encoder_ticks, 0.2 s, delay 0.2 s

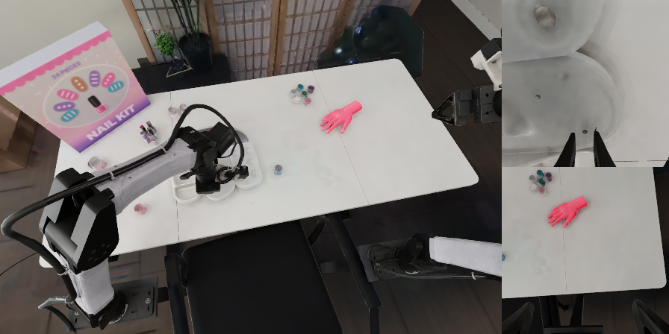R joints -14 76 100 -85 -6 -10, 269 -445 326, 49 0 -87, -2 -100 -1, 92. L joints -44 121 93 -62 0 46, 288 124 47, 0 1 -100, -100 0 0, 16. Camera 14 39 724, 43 -6 -90, -14 -99 0
1891,2918,3183,1078,1978,1929,92,1544,3429,3102,1340,2050,2573,16

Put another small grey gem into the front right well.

1891,2918,3183,1078,1978,1929,92,1547,3446,3098,1343,2053,2575,15
